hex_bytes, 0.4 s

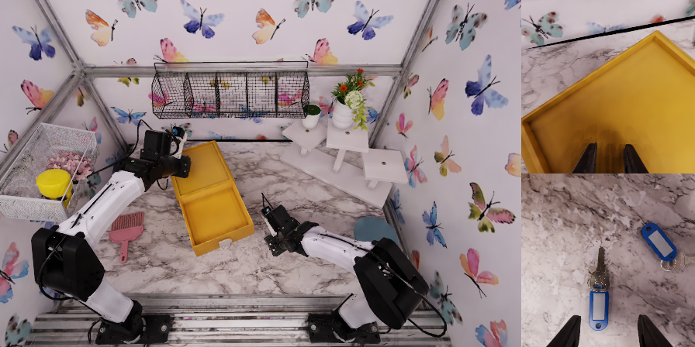R 58 844 377, -18 90 39, 85 -6 53, 47. L -253 657 567, 17 69 70, 97 1 -24, 21. Camera 893, 0 78 62, 100 0 0

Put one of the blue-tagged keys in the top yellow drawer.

7EA8058428027F97FF7788008008008008007F6C53
